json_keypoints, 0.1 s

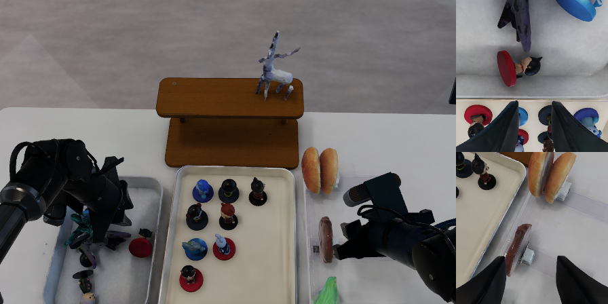R 293 -177 188, 51 24 -82, 41 -91 -1, 38. L 327 226 121, 7 -20 -98, 100 5 6, 25. Camera 5 -12 866, 52 7 -85, 6 -100 -4
{"right": {"points": [231.5, -206.1, 287.1, 280.8, -150.6, 188.5, 304.8, -203.5, 187.8]}, "left": {"points": [319.2, 250.0, 238.2, 349.3, 227.6, 122.0, 304.9, 225.2, 119.5]}}

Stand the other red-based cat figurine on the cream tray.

{"right": {"points": [231.8, -206.0, 287.4, 280.8, -150.2, 188.6, 305.2, -203.8, 188.0]}, "left": {"points": [315.5, 264.7, 239.6, 343.2, 239.8, 123.5, 300.4, 233.2, 122.8]}}
